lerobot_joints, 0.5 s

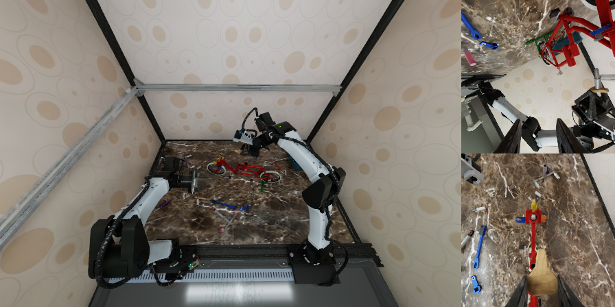R joints 27 120 126 -65 -28 -47, 415 -7 253, 18 62 -76, 98 -18 8, 31. L joints 0 78 50 -38 64 -86, 275 157 193, 19 -89 -40, 89 -2 46, 36. Camera -55 63 793, 65 -1 -76, -1 -100 1
{"right_j1.pos": 27.2, "right_j2.pos": 120.5, "right_j3.pos": 126.1, "right_j4.pos": -65.5, "right_j5.pos": -28.0, "right_j6.pos": -46.8, "right_grip.pos": 34, "left_j1.pos": 0.3, "left_j2.pos": 78.3, "left_j3.pos": 50.2, "left_j4.pos": -37.6, "left_j5.pos": 63.6, "left_j6.pos": -86.4, "left_grip.pos": 39}

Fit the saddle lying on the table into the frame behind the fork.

{"right_j1.pos": 27.1, "right_j2.pos": 124.3, "right_j3.pos": 131.3, "right_j4.pos": -76.2, "right_j5.pos": -23.9, "right_j6.pos": -48.0, "right_grip.pos": 0, "left_j1.pos": 0.3, "left_j2.pos": 78.4, "left_j3.pos": 50.2, "left_j4.pos": -37.6, "left_j5.pos": 63.6, "left_j6.pos": -86.4, "left_grip.pos": 40}
